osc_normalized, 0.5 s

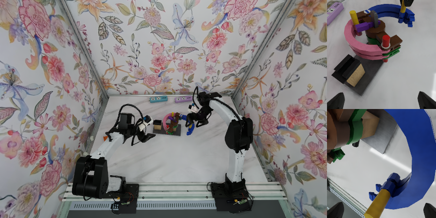R 353 -126 131, -18 43 -88, 26 -84 -47, 93. L 309 143 153, 35 -77 -53, -91 -42 1, 86. Camera -128 70 892, 63 -1 -77, -1 -100 0

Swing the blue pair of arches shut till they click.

[0.002, 0.001, -0.048, 0.000, 0.000, 0.000, -0.99, 0.000, 0.000, 0.000, 0.000, 0.000, 0.000, -0.83]
